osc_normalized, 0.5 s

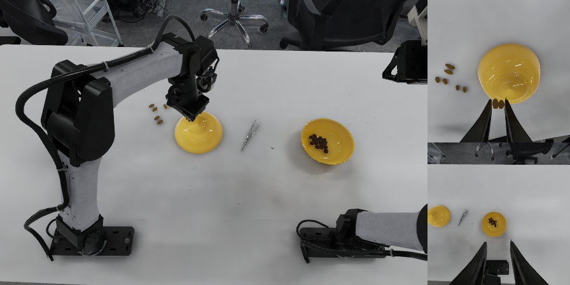R 277 -354 322, 47 1 -88, 0 -100 -1, 34. L 336 79 81, 2 0 -100, -58 -81 -1, 18. Camera -81 2 715, 46 1 -89, 1 -100 -1

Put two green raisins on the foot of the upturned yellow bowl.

[0.000, 0.000, 0.000, 0.000, 0.000, 0.000, 0.23, -0.006, 0.002, -0.013, 0.005, 0.008, -0.009, 0.63]
